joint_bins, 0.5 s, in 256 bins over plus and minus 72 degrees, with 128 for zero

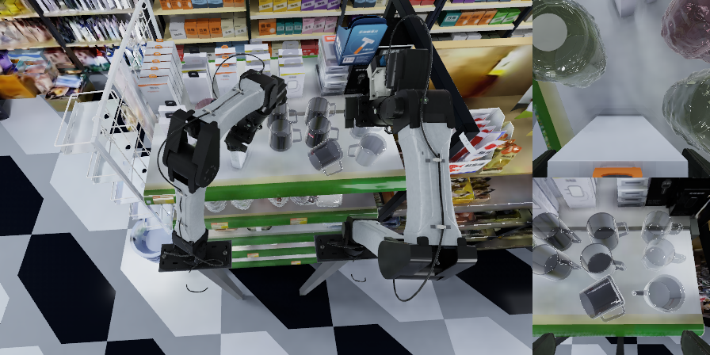R joints -5 61 79 -69 -4 -4, 259 -241 296, 64 1 -77, 1 -100 -1, 92. L joints -35 113 97 -81 -27 -105, 329 95 131, 17 44 -88, 93 -36 0, 91. Camera -188 23 827, 47 -2 -88, -6 -100 -1

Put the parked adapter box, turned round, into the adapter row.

128 128 128 128 128 128 255 128 129 129 127 128 128 236
